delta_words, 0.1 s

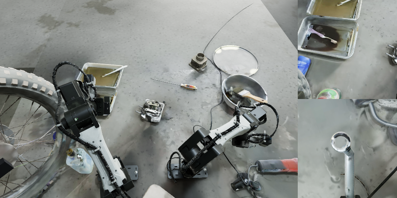R 430 822 293, 33 94 -10, -33 2 -94, 9. L -223 597 386, -8 71 70, 100 7 4, 94. Camera 968, 0 83 56, 100 1 0

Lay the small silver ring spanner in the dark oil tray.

R left 31 up 11 away 11 tipnear 1 ccw 15 tipright 1 close 9 L right 0 tipaway 0
